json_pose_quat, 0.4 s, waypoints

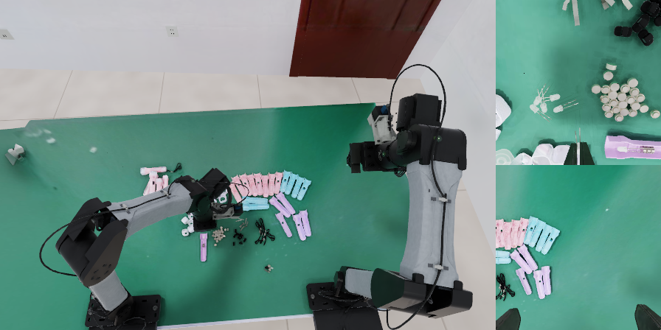R 270 -354 315, 45 1 -89, -1 -100 -2, 92. L 237 73 43, 6 -5 -100, -100 -7 -5, 4. Camera -85 -31 900, 52 -3 -85, -7 -100 0
{"right": {"position": [0.270, -0.354, 0.315], "rotation": [0.009, -0.972, 0.008, -0.233], "gripper": 0.092}, "left": {"position": [0.237, 0.073, 0.043], "rotation": [0.000, 0.731, -0.681, 0.039], "gripper": 0.004}}

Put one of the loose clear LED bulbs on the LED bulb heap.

{"right": {"rotation": [0.009, -0.972, 0.007, -0.233]}, "left": {"position": [0.265, 0.071, 0.038], "rotation": [0.002, 0.769, -0.639, 0.025], "gripper": 0.000}}
